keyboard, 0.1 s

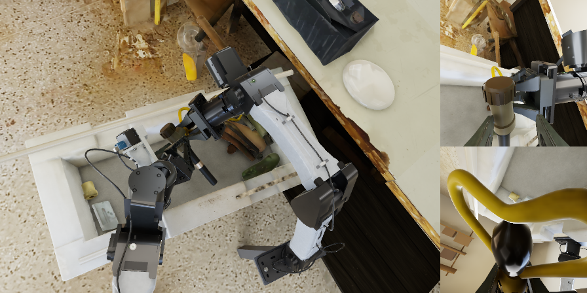R 34 695 250, -67 69 -28, 66 39 -64, 27. L 22 638 202, 31 38 87, 62 -77 12, 47. Camera 1095, 17 94 30, 98 -18 0

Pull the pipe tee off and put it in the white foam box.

R> x27
